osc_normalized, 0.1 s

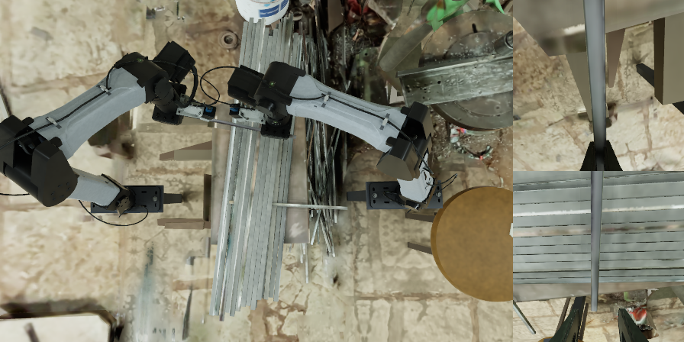R 182 -40 617, -5 -6 -100, 98 -19 -4, 36. L 234 231 582, -1 2 -100, -98 22 2, 8. Camera -2 2 1363, 9 2 -100, -2 -100 -2

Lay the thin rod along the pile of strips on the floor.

[0.000, 0.000, 0.000, -0.006, 0.005, -0.003, 0.23, 0.000, 0.000, 0.000, -0.003, -0.002, 0.005, 1.00]
